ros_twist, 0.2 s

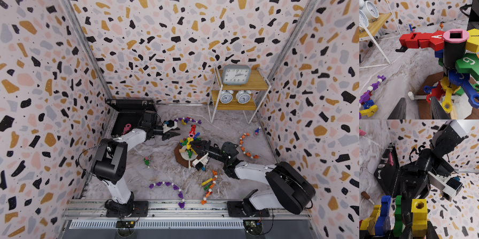R 263 -18 202, 41 91 -1, -1 2 100, 14. L 361 55 173, 12 -95 -30, -97 -6 -22, 30. Camera -129 62 879, 64 -2 -77, 0 -100 2

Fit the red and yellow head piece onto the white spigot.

right_twist: {linear: {x: 0.027, y: -0.032, z: 0.000}, angular: {x: 0.00, y: 0.02, z: 0.31}}
right_gripper: {position: 0.000}
left_twist: {linear: {x: 0.000, y: 0.000, z: 0.000}, angular: {x: 0.00, y: 0.00, z: 0.00}}
left_gripper: {position: 0.030}
